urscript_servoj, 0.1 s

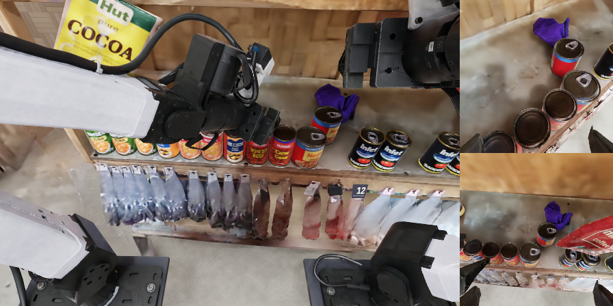R joints 47 43 66 -70 38 30, 191 -176 317, 82 -1 -57, 1 -100 4, 92. L joints -44 75 37 6 -3 -2, 287 -32 158, 66 -54 -52, -64 -77 -1, 85. Camera -129 12 494, 67 1 -74, 2 -100 0
servoj([0.8216, 0.7441, 1.1573, -1.2187, 0.6656, 0.5212]) # right
rq_move(0) # right
servoj([-0.7685, 1.3126, 0.6450, 0.1099, -0.0604, -0.0297]) # left
rq_move(18) # left

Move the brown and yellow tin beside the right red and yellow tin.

servoj([0.8682, 0.7327, 1.0908, -1.1712, 0.7074, 0.5691]) # right
servoj([-0.7450, 1.1933, 0.5389, 0.0996, -0.0596, -0.0364]) # left
rq_move(16) # left
